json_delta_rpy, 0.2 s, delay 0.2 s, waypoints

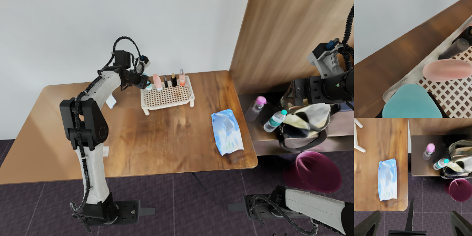R 272 -352 321, 48 1 -88, 0 -100 -1, 94. L 592 188 114, 54 -35 -77, -57 -82 -2, 38. Camera 0 1 700, 51 5 -86, -4 -100 -8

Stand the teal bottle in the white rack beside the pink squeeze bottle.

{"right": {"position": {"x": 0.0, "y": 0.1, "z": 0.2}}, "left": {"position": {"x": 4.0, "y": -0.2, "z": -22.0}, "rotation": {"roll": -1.0, "pitch": 1.4, "yaw": -0.4}, "grip": 0.30}}
